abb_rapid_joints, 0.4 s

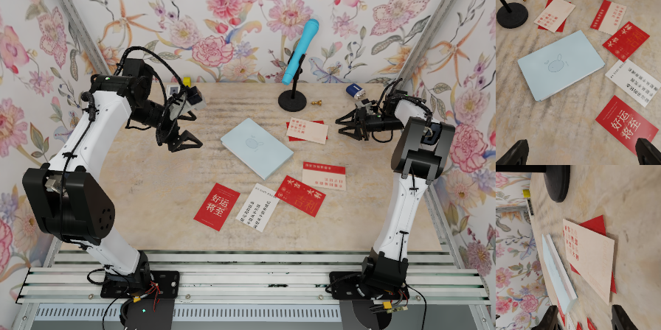R joints -17 144 117 -60 -62 4, 508 -300 58, 27 84 -47, -16 -44 -88, 42. L joints -5 95 91 -68 42 62, 344 160 234, 18 -68 -71, -96 -27 1, 91. Camera -134 17 823, 53 0 -85, 0 -100 0
T_ROB_R: MoveAbsJ [-16.7,144.3,116.6,-59.8,-61.7,4.1], vmax, fine, tool0;
T_ROB_R: g_MoveTo 41.7;
T_ROB_L: MoveAbsJ [-4.5,95.4,91.4,-67.8,41.9,62.2], vmax, fine, tool0;
T_ROB_L: g_MoveTo 91.4;

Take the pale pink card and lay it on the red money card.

T_ROB_R: MoveAbsJ [-17.8,141.6,124.8,-73.7,-61.7,0.6], vmax, fine, tool0;
T_ROB_R: g_MoveTo 73.5;
T_ROB_L: g_MoveTo 91.6;
